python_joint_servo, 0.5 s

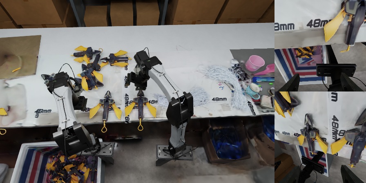R joints 30 109 106 -73 -26 34, 317 37 192, -3 49 -87, -2 -87 -49, 70. L joints 26 74 71 -87 0 25, 175 317 172, -1 -1 -100, 2 -100 1, 70. Camera -154 -6 969, 49 1 -87, 4 -100 1
right.servo_j([0.521, 1.907, 1.844, -1.268, -0.453, 0.591])
right.gripper.move(0.070)
left.servo_j([0.460, 1.299, 1.235, -1.517, 0.000, 0.436])
left.gripper.move(0.070)

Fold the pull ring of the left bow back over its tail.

right.servo_j([0.512, 1.907, 1.870, -1.273, -0.450, 0.577])
